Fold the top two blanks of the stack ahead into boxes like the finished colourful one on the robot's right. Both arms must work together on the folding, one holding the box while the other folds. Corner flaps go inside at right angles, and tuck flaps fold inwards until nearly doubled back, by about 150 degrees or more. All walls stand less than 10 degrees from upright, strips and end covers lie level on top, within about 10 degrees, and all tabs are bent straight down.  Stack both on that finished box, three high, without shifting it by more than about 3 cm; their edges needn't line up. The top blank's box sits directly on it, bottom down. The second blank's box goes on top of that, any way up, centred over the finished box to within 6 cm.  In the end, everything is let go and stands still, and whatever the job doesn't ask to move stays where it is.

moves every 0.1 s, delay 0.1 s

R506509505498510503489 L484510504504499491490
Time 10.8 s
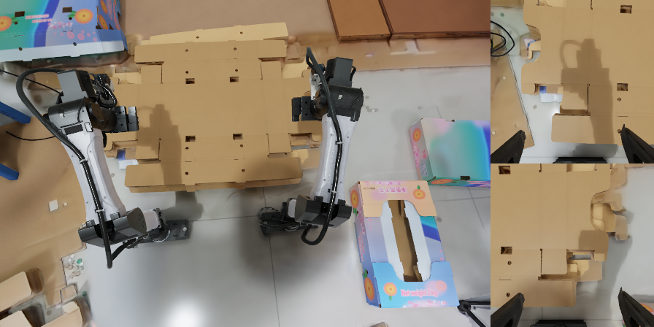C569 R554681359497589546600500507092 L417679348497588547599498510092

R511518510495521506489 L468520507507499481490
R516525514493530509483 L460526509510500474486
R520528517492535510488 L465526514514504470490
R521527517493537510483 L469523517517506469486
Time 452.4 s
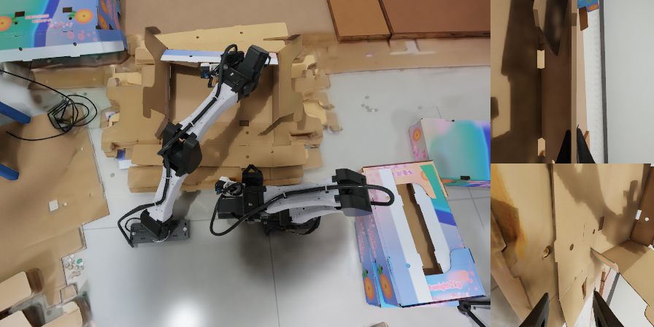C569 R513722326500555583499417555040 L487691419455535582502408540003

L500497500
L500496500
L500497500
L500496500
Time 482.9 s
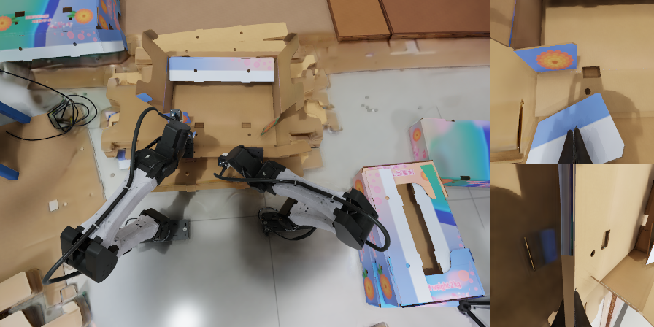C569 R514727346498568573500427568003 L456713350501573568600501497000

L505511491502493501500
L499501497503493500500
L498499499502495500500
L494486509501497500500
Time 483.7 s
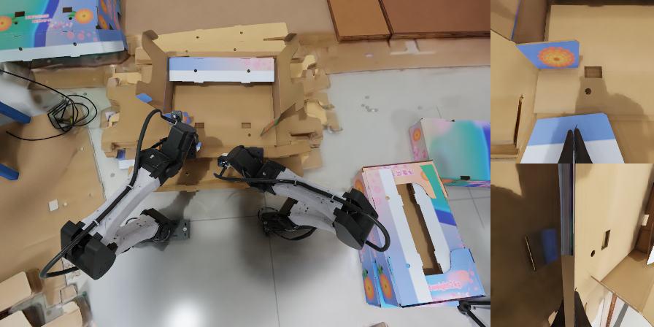C569 R514727346498568573500427568003 L456713350497573569600501504000

L501493504
L501492504
L501491504
L500493503
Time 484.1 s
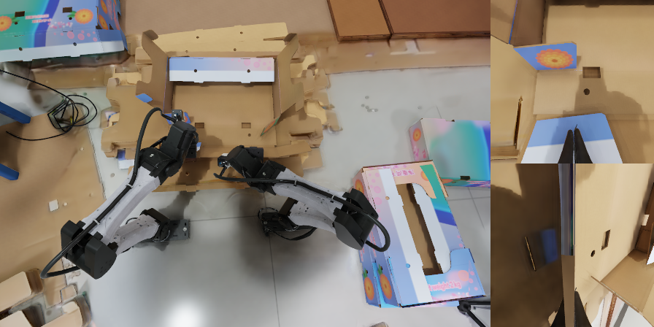C569 R514727346498568573500427568003 L456712351498573568600501502000

L500495502
L499498501
hold
hold
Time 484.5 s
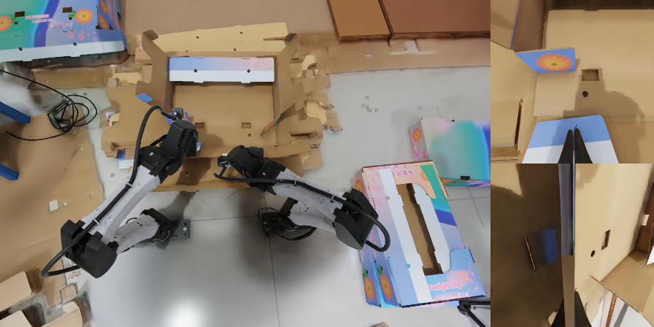C569 R514727346498568573500427568003 L457711351498573569600501502000

hold
R500500500501500500521
R500500500501500500521
R502500500500500499514
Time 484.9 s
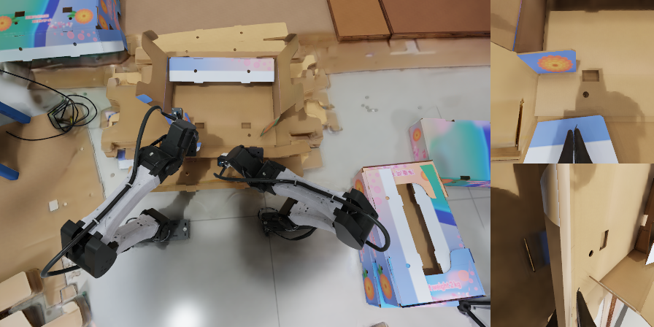C569 R513727346497568574501426568015 L456711351497572569600501502000

R503502499
R503502499
R502502499
R503493490
R503485480
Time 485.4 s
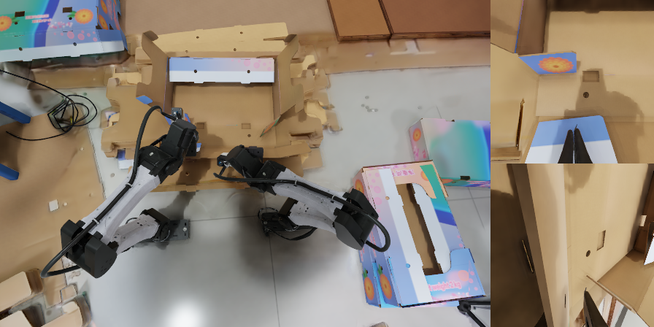C569 R514727346498568573500427568022 L456710351497572569600502503000

R499474477
R496467479504503505500
R515466489503508511500 L512492484500500500514
R533466498502512516500 L523485468500500500511
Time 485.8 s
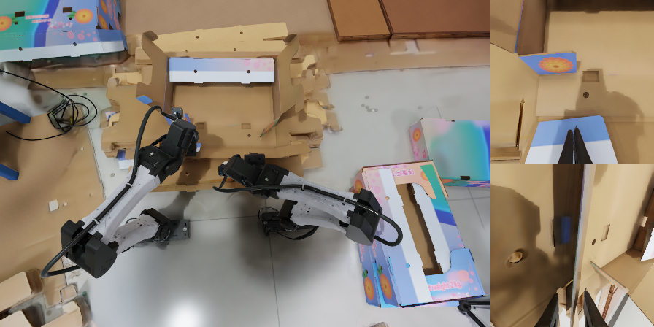C569 R515721337498570571494429570022 L456711350496573568600503502001

R537472502499516522500 L530482466504505502514
R529481501495515524500 L527481472508507503507
R520492499491513525494 L517488482509511508507
R516496496490512526494 L512493489510515511500
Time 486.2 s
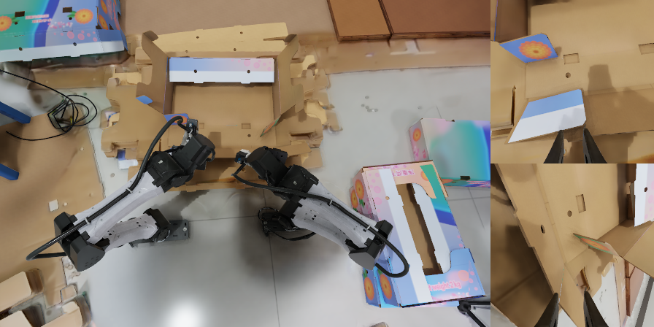C569 R528712338497568573526430566021 L466707339499573568599510490017

R512496495490511528493 L508498493510518514500
R510495495491510529500 L507505493509522518500
R508494496492509530500 L505512492507524522500
R505493496493507531500 L505514492506525523500
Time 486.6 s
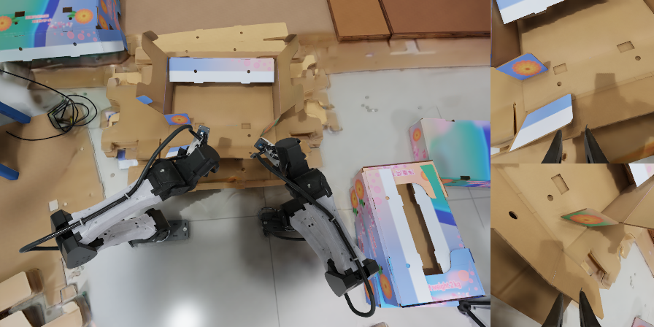C569 R539711338495572569559447561014 L471705338505566575594522474019

R502492496493506531495 L505514492506526523505
R500490497495505532495 L506514492507527523505
R500489500496505532500 L507515491507527524500
R501489503496505532500 L508516491506528524500
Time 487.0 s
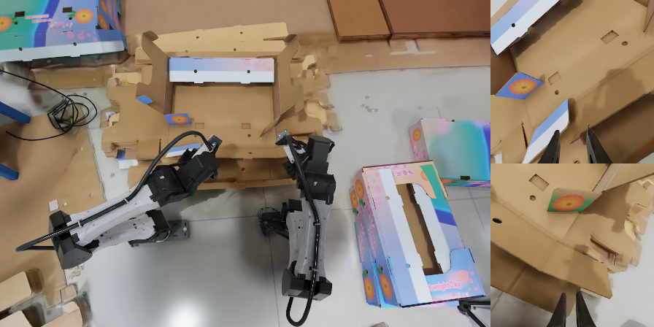C569 R546709336488575565583472548008 L474707337512562578578542454024

R502487505498505532500 L508516491506528524500
R505485506500507531500 L509516490505528523500
R507484507501508530492 L510517489505529523505
R510483508501510529492 L511518488505530523505
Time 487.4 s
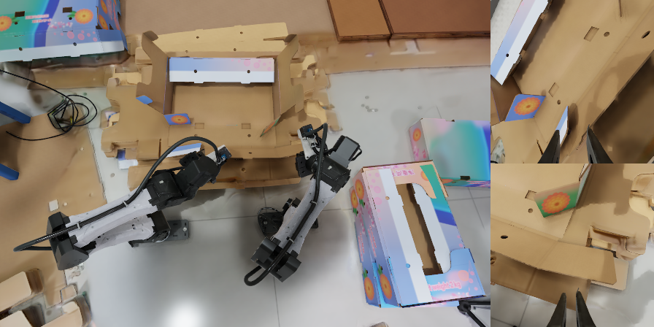C569 R551708335475575561594505533004 L476708336519559579554561441025

R505485508503505520500 L512519488505530522500
R500488508505500511500 L513520489505530522500
R496490506506498505500 L516525495504528521500
R496492504505498504500 L518529501503527520500
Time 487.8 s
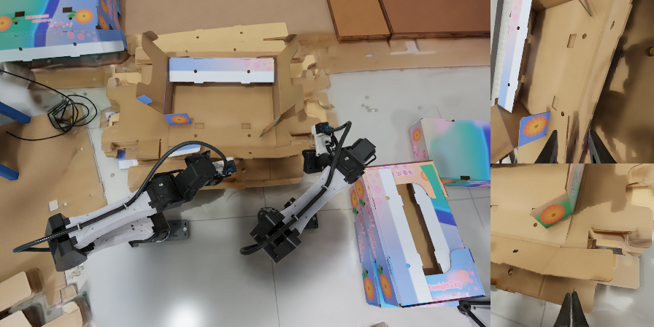C569 R554706337466570562594523525000 L480710335528558577524573436028

R497494503503499504500 L512528500501520515500
R497494503503499503500 L505525496498513511500
R498496503502499502500 L502517493498508506500
R499498502 L501514494498505503500
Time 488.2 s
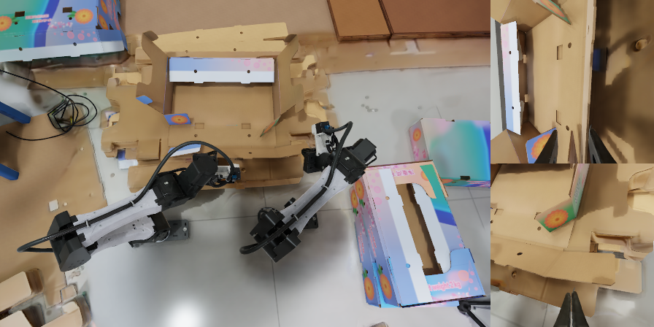C569 R553705337464568564593524527000 L483714336532559574503577437028

L500513495497503501500
L500513495497503501500
L500510496
L500505498
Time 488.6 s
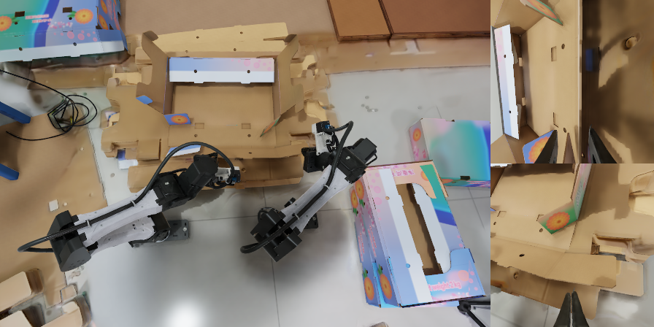C569 R553704338463567564593525528000 L484717335533561572499577436028

L500502499
hold
hold
hold
